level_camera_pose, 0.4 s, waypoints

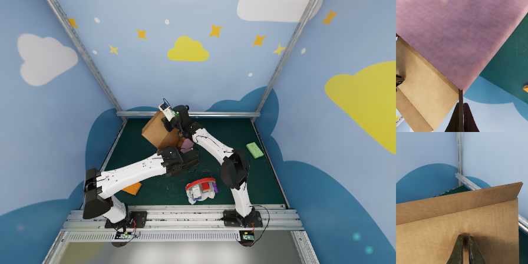R -192 511 506, -78 32 55, 57 -1 82, 5. L -160 573 320, -42 57 70, -26 67 -70, 3. Camera 800, 1 78 63, 100 -2 0
R452628377422532555557499582005 L460643330458557570474567430003

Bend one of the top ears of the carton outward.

R464632377440538570576501565006 L460643330458557570474567430000
